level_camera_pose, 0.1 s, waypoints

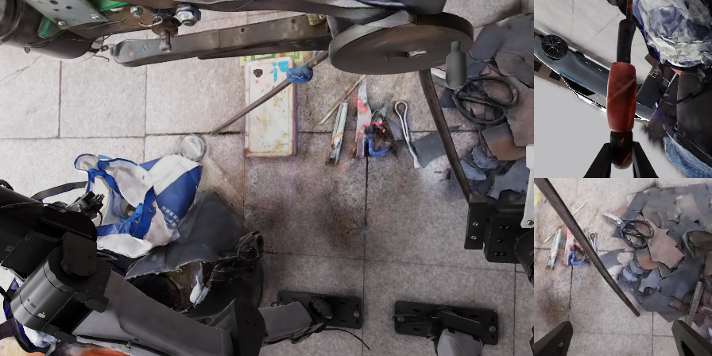R 172 546 -24, -2 87 49, 100 2 1, 92. L -511 395 -110, -91 34 -25, 40 49 -78, 20. Camera 855, -30 96 1, 96 30 0
R543636244498587549600502501092 L372599222409534475540549422020

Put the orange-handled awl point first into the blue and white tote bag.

L369604223410532470543546422000
